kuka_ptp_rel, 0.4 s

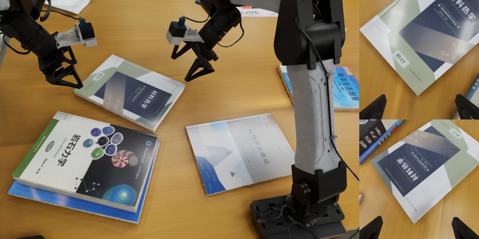R joints 11 133 112 -71 -39 -93, 415 -123 92, -15 62 -77, 98 22 -1, 95. L joints -10 121 95 -55 25 66, 419 164 86, 7 -44 -89, -98 -21 2, 95. Camera -112 28 567, 58 -18 -80, -18 -98 9

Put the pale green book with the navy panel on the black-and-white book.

R: PTP_REL {A1 -0.34, A2 -0.12, A3 -2.89, A4 2.93, A5 -0.39, A6 -0.61}
L: PTP_REL {A1 0.14, A2 -1.10, A3 -2.89, A4 2.81, A5 -0.70, A6 0.08}
